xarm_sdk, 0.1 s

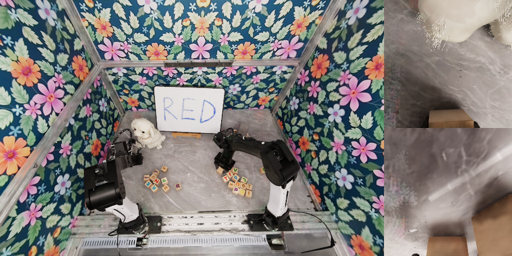R 263 -108 25, -19 14 -97, -61 -79 1, 43. L 343 376 23, 53 -10 -84, 4 -99 14, 31. Camera -100 61 875, 62 -1 -79, -2 -100 0
right.set_servo_cartesian([262.8, -107.6, 25.5, 179.6, 13.4, -38.0])
right.set_gripper_position(388)
left.set_servo_cartesian([343.2, 375.9, 23.1, 170.8, -31.3, 6.9])
left.set_gripper_position(279)

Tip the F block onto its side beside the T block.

right.set_servo_cartesian([260.8, -106.5, 22.5, 179.4, 13.3, -38.3])
right.set_gripper_position(378)
left.set_servo_cartesian([343.2, 375.9, 23.1, 170.9, -31.3, 7.0])
left.set_gripper_position(0)
